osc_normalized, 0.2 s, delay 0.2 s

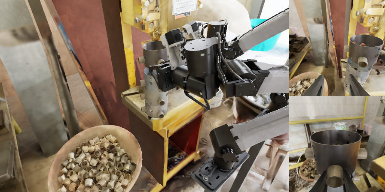R 335 99 274, 40 92 -1, 92 -40 -3, 25. L 232 267 316, 99 -6 -14, -6 -100 -1, 43. Camera -134 585 568, 66 -47 -59, -61 -79 -5

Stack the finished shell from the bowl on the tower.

[0.000, 0.000, 0.000, -0.002, 0.002, 0.004, 1.00, 0.000, 0.000, 0.000, 0.000, 0.000, 0.000, 0.04]
